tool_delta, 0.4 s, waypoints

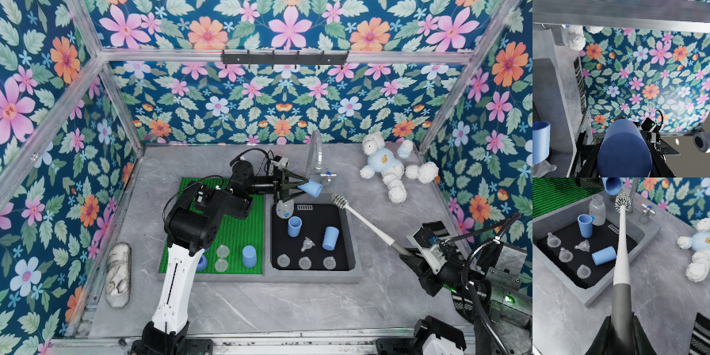R 348 649 296, -42 58 70, 76 -20 62, 19. L 120 679 527, 100 -7 -3, -7 -100 5, 39. Camera 856, 1 77 63, 100 -1 0

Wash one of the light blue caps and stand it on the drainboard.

R504497500503502501481 L500499501501500500490
